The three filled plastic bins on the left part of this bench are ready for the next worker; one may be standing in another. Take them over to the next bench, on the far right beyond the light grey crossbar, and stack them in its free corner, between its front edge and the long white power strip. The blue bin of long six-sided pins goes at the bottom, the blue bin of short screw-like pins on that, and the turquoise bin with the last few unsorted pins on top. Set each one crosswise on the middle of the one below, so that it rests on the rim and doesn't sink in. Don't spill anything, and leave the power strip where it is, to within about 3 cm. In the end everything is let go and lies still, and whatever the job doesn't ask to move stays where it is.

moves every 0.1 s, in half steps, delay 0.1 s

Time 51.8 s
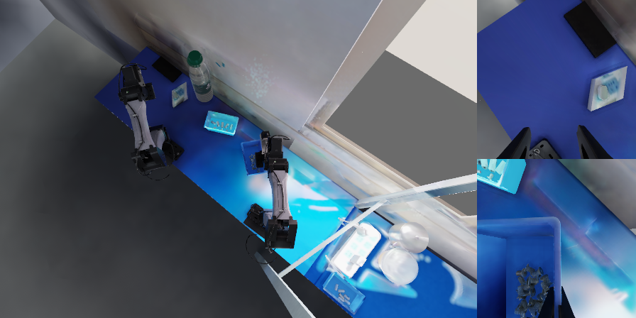C576 R521813325481590540598514515003 L392796394487588546597501525049

R510476512507506496498
R509476511507506499498
R509476511507506499498
R509476511507506499498
R509476511507506499498
R509476511507506499498
R508478509506504498498
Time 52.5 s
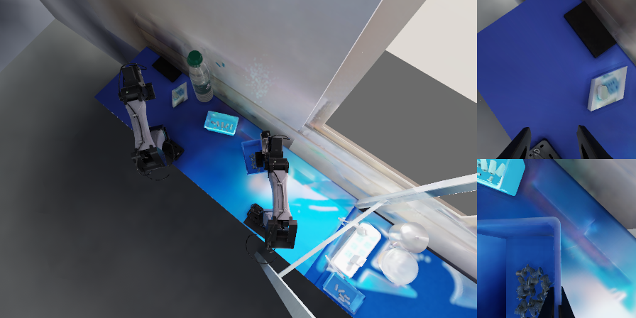C576 R521812326481589541598514515003 L392796394487588546597501525049

R505486506
R504496502
hold
hold
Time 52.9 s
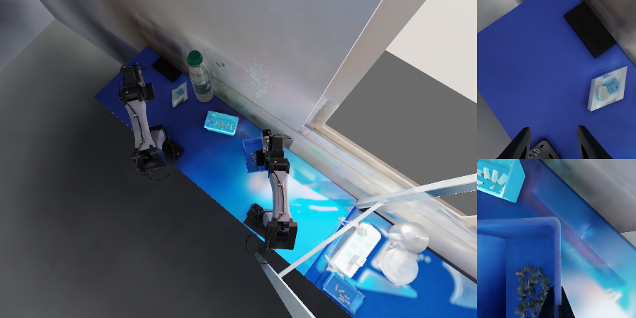C576 R522809327482589543598513513003 L392796394487588546597501525049

R510496497500506500498
R518492493500510500498
R538476484500520500498
R554464474500528500498
R579446458498544501498
R595436445498554501498
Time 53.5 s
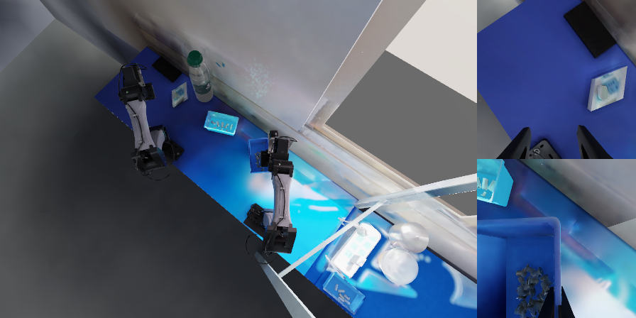C576 R529805325487588545599513502003 L392796394487588546597501525049

R606432427496564501498
R607432416493568504498
R601436406491570505498
R596440402491570505498
